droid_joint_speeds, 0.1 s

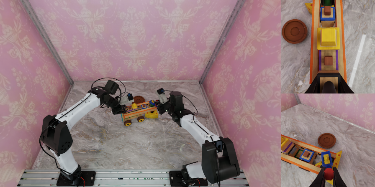R joints 14 80 51 -3 -20 -12, 391 -154 180, 69 51 -51, 59 -81 0, 14. L joints -28 104 92 -55 20 40, 350 55 158, 16 -47 -87, -95 -31 0, 31. Camera -114 -57 872, 64 1 -77, 0 -100 -1

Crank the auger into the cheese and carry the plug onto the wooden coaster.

[-0.01, -0.04, 0.18, -0.22, 0.00, 0.00, 1.00, 0.00, 0.00, 0.00, 0.00, 0.00, 0.00, 0.73]
